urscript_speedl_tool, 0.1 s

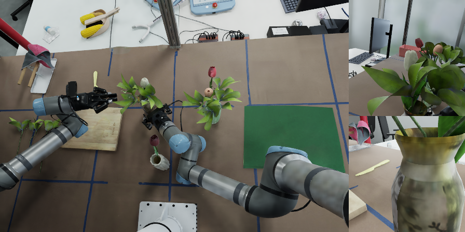R -275 1029 409, -54 45 71, 80 0 60, 88. L -401 855 408, 95 25 19, 24 -16 -96, 21. Camera 1093, -14 93 33, 99 15 0

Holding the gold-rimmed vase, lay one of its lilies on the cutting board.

speedl(in_tool([0.003, 0.000, 0.023, 0.00, 0.00, 0.00]), a=5) # right
rq_move(0) # right
speedl(in_tool([0.000, 0.000, 0.000, 0.00, 0.00, 0.00]), a=5) # left
rq_move(196) # left
